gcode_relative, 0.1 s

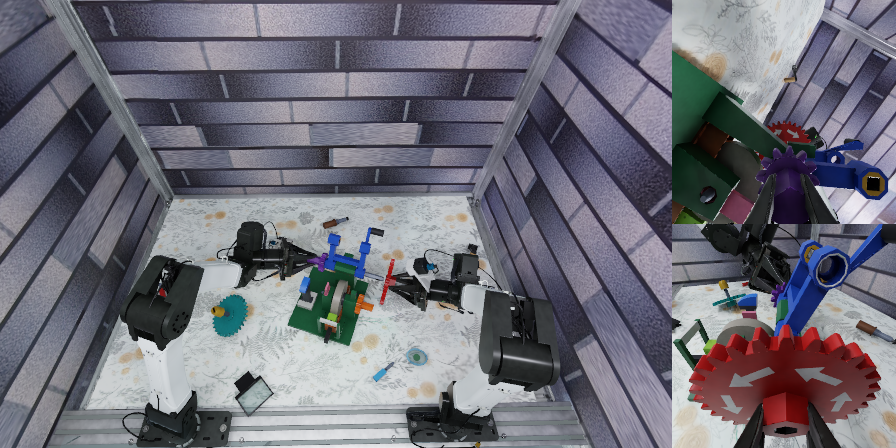R 308 -204 127, 32 92 -23, 94 -33 0, 30. L 390 25 125, 16 -95 -26, 48 -16 86, 20. Camera -115 -36 903, 63 -1 -78, -2 -100 0

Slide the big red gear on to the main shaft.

T1 G91 G1 X0.3 Y0.4 Z-0.1 A0.1 B-0.1 C0.0 S0.0
T2 G91 G1 X0.0 Y0.0 Z0.0 A0.0 B0.0 C0.0 S0.0
